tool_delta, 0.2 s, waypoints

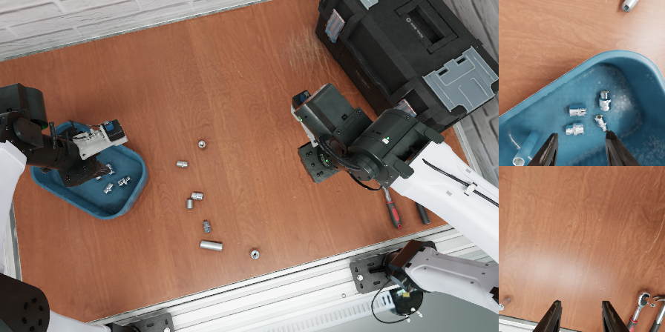R 132 603 150, -11 97 21, 87 -1 50, 40. L -324 679 153, 20 98 8, 48 -2 -88, 40. Camera 768, 0 98 21, 100 0 0

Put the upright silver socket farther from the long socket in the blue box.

R500500500500500500501 L569530497498486532501
